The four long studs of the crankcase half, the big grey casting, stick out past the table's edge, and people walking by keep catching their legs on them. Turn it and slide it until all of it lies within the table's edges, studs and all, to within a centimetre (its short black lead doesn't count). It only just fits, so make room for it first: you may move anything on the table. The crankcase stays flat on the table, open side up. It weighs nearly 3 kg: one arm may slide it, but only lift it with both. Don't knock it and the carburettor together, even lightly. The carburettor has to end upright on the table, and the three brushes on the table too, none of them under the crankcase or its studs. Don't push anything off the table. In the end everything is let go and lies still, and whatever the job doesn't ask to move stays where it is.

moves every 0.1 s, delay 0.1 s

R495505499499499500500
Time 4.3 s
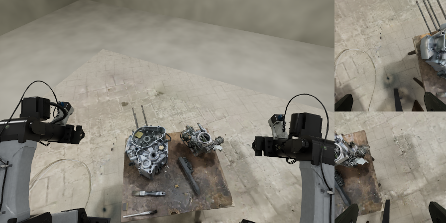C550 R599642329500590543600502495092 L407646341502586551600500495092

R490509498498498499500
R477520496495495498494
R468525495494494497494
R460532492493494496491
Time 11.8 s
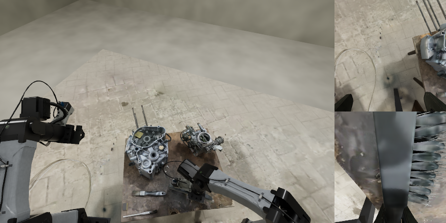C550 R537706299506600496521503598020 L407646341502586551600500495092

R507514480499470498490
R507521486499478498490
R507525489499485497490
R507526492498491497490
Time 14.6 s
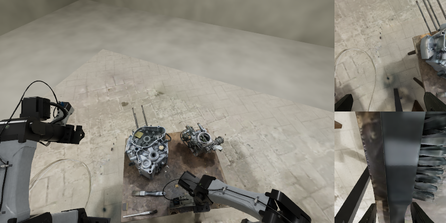C550 R541715291513599495487507599046 L407646341502586551600500495092

R491437524505507506514
R493433533505512506514
R498434541504516505518
R501436543504517504512
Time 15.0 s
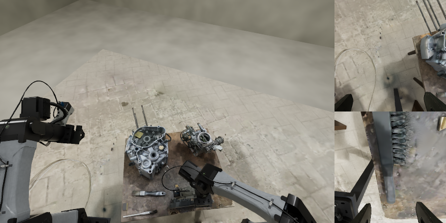C550 R540697296512599494494506600062 L407646341502586551600500495092

R503443547505518504514
R505450550504519503509
R508458555505520503509
R509464560506520503505
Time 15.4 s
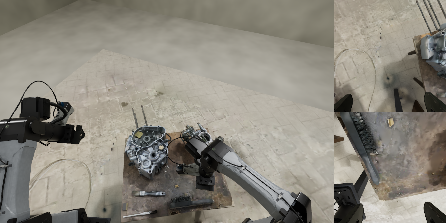C550 R541679311508600496513503599080 L407646341502586551600500495092

R512473562507520503500
R513478564508519503500
R515484565507519503500
R515487565507519504500
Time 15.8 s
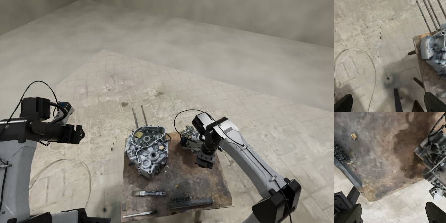C550 R544671332503600501534498594084 L407646341502586551600500495092

R516490563506518505500
R515492559505518505500
R513497548501515507500
R509503538498512508500
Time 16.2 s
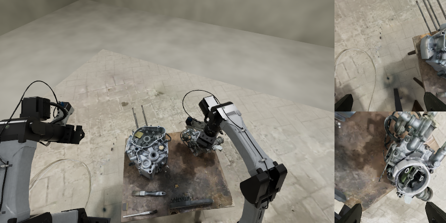C550 R548669353500600507551494586084 L407646341502586551600500495092

R505505522495507509500
R502505511495504509500
R500500504497502507500
R499496501499501505500
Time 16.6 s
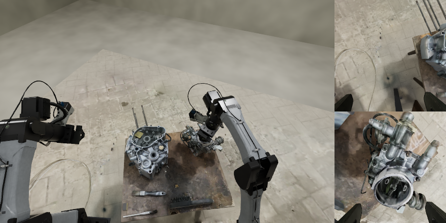C550 R550672361495600503557501582084 L407646341502586551600500495092

R500495501500501504500
R501495502500501503500
R501495502
R502495502
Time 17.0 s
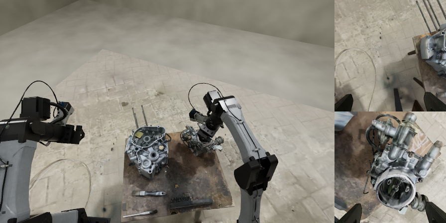C550 R550672360493600502557503582084 L407646341502586551600500495092

R502497502
R502499501
hold
hold
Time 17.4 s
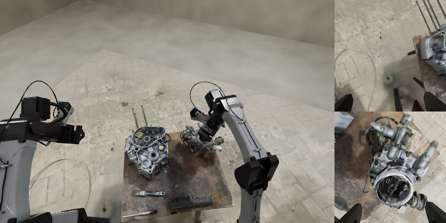C550 R550671361491600502558503581084 L407646341502586551600500495092

hold
hold
R500508501
R500516501500501500500
R501526500
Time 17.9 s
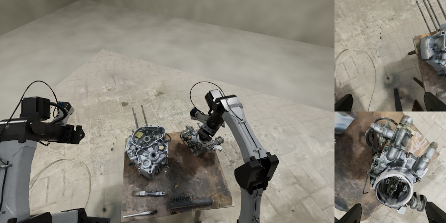C550 R550672362491600503558503581084 L407646341502586551600500495092

R502528496498502499500
R502519494
R502511494
R502500495503502501500
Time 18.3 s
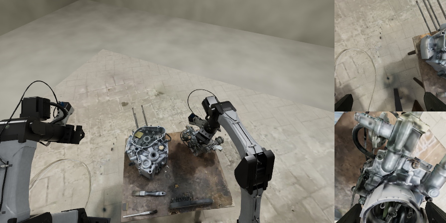C550 R550685362492600499559506581084 L407646341502586551600500495092

R502491495504501501500
R502490495503501501500
R502489496
R501490496
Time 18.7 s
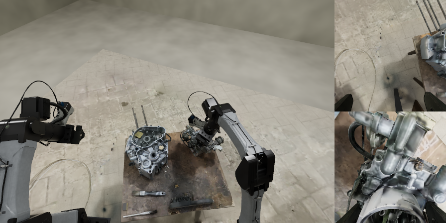C550 R550686362492600499559506581084 L407646341502586551600500495092

R501490496
R501490497
R500493499
R500497500
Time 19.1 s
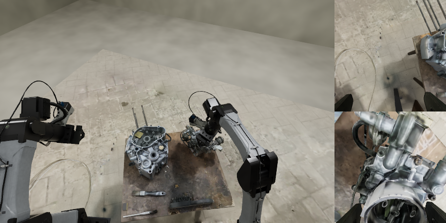C550 R550684361491600501559504581084 L407646341502586551600500495092

hold
hold
hold
R500501500500500499461
R500501500500500499461
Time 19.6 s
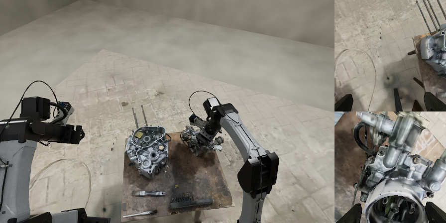C550 R550683361491600502560504580074 L407646341502586551600500495092

R500501500500500500481
R500501499500500499481
R500501499500500499481
R500494500
R500487499
R499481501
R499476502
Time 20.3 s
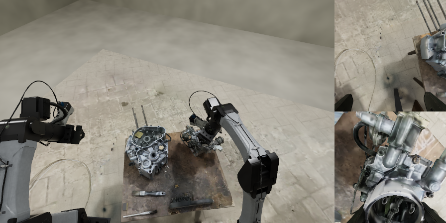C550 R551683361491600501560504580065 L407646341502586551600500495092

R497477505503500501490
R496478508505500502490
R495478508506500503490
R495479508506500503490
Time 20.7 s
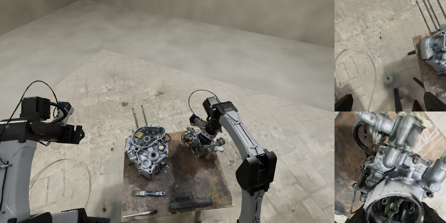C550 R551683360494600497560506580065 L407646341502586551600500495092

R495479508506500503490
R495479508507500503490
R495479508507500503490
R496480507506499503490
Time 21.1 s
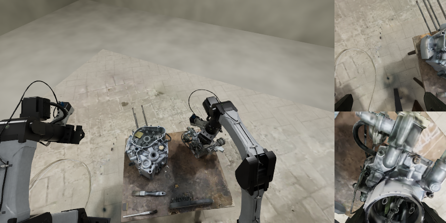C550 R551682360494600496560507580065 L407646341502586551600500495092

R496481507506499503490
R496487506506499503490
R497493503503499502490
R498495500
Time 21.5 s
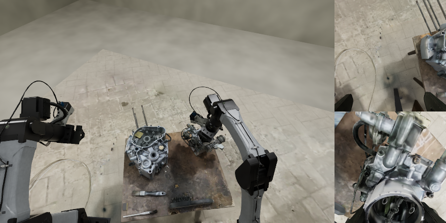C550 R551679361493600500560505580065 L407646341502586551600500495092

R499495499
R499495499
R500495499
R500495499
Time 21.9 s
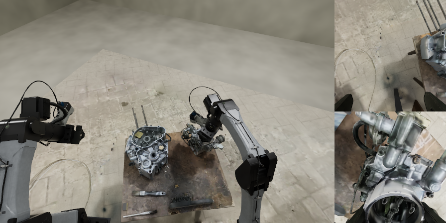C550 R551679361492600500560505580065 L407646341502586551600500495092

R500496494501501500490
R500496490501502500490
R502496478501506500490
R504495466501510500490
R504493451500515500490
R503493443500517499490
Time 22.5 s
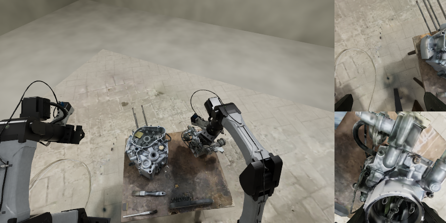C550 R551679356491600501564505577065 L407646341502586551600500495092

R503495441501520499490
R504499442501521498490
R506503447500522498490
R508507452499522497490
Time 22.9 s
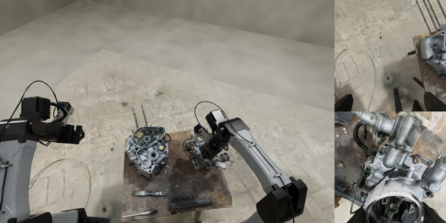C550 R551675336490599503575505566065 L407646341502586551600500495092

R509509462500520496490
R508510469500518496490
R508514480500514495490
R508518487500511495490
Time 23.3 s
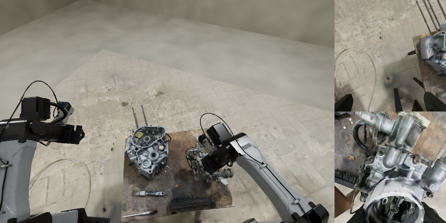C550 R551674322489599505584507554065 L407646341502586551600500495092

R508524495500508494490
R508526499500506494490
R508526500499504494490
R508524500499503494490
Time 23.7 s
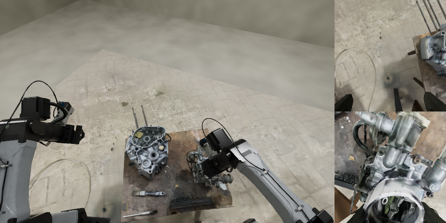C550 R551678320488599506587507548065 L407646341502586551600500495092

R507519500500502494490
R507515500500502494490
R507512500500502494490
R507511500500502494490
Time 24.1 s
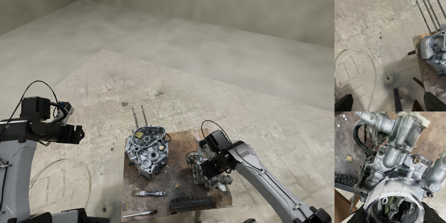C550 R551680320489599505588507548065 L407646341502586551600500495092

R507511501500502494490
R507511501500502494490
R507510500500502495490
R506508500500501496490
R504505501500501497490
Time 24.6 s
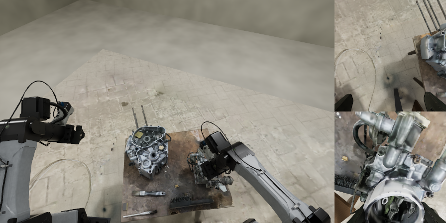C550 R552682320492600505588505547065 L407646341502586551600500495092

R501502501
hold
hold
hold
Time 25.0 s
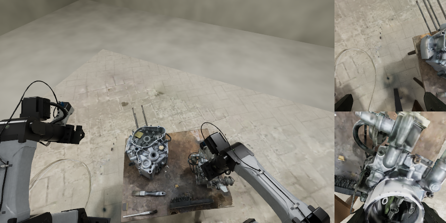C550 R553683320494600506589503546065 L407646341502586551600500495092

hold
R500501501500500500520 L506502501499502501500
R500501501500500500520 L511505502498504502500
R501496498498500499514 L525511504496509504490
R503500492493499497500 L537517506494513505490
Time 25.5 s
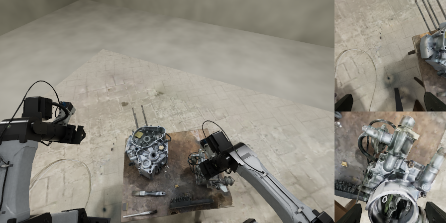C550 R552679322491599513589502546084 L409646341502587550600502492090

R504492493492500497500 L547523509492516507486
R505483495492501498500 L551526511492517508490
R516488499492506498500 L553526511492518509486
R526498503491511498500 L553526510492518509490
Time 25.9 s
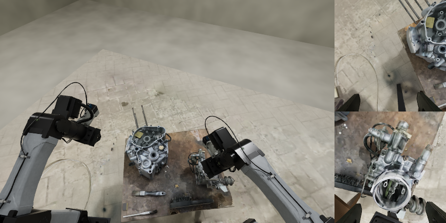C550 R553670321491599513589502546084 L427653344507591542595507470071

R542507505489517498500 L553525511493519508487
R550508507489521498500 L554522512494520507491
R554508507490523499505 L556517514496521505486
R554507507490523500505 L558514515497522504490
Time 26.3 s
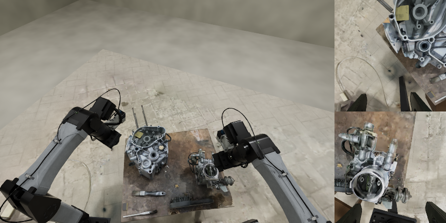C550 R566666324495599513596502527085 L446664346507596528585509448054

R552508506490522500505 L558515515496523504486
R548509506490520501500 L559516514496524503490
R540512504489517501500 L557518511495525502487
R534513503489514502500 L555518509494525501492
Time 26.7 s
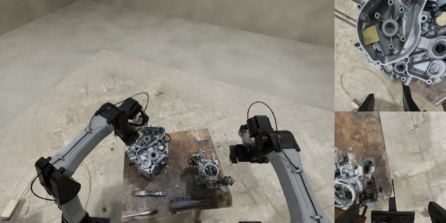C550 R584662327498599514600502501091 L465672351507598520570509430036

R524514501490510502500 L547517507494521500492
R518515500491507502500 L541517505493518498495
R509516498491504503500 L528514501494513496500
R505517497490502503500 L519511500494509495500
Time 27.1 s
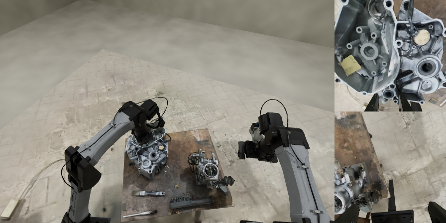C550 R591661329500599514599501489091 L478679353506599511556506417027

R503518496490501503500 L513504499496506496500
R502518496490501503500 L511500500498505496500
R502518496490501503500 L509498499499504496500
R502518496490501503500 L508497499499503496500
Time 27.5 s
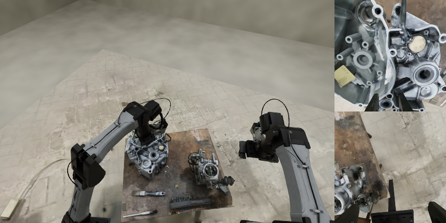C550 R592661329500599513599501488091 L480682353508599507552502415027

R501515498492500502500 L507497498499503497500
R499510497495500502500 L507497499499503497500
R499506497497499501500 L506498499499502498500
R498505497 L504499499
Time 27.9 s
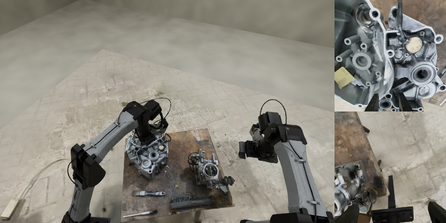C550 R593664329499600507599501487091 L481681353510599507551501414027

R498504497 L503501499
R499503498
R499502499
hold
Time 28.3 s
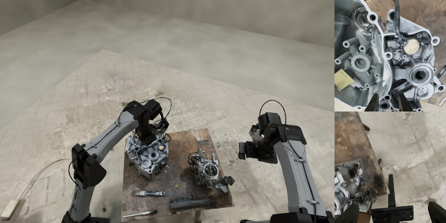C550 R593665329499600505599502488091 L482681353511599506550500414027

hold
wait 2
L500504500500500501500
L500508499499500503500
L501516498498500505500
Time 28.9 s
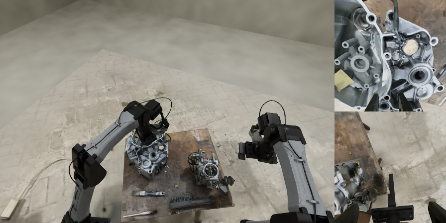C550 R593665328499600505599502488091 L482681353511599506550500413027

L500523498497500507500
L498526499497500507500
L495527500498499507500
L494525501499498506500
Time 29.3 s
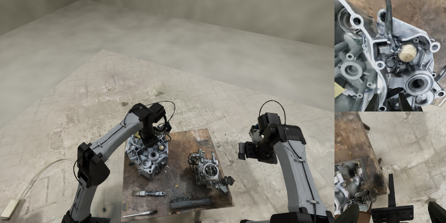C550 R593665328499600505599502488091 L484687352508600502548498412027

L493523500499498506500
L493517499499498506500
L492512499499498505500
L493510499499498505500
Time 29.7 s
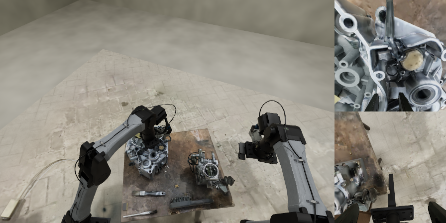C550 R593665328499600505599502488091 L484691352506600501548498412027

L493509499500498504500
L493509499500498504500
L492508499500498504500
L494505500500498503500
L497502501
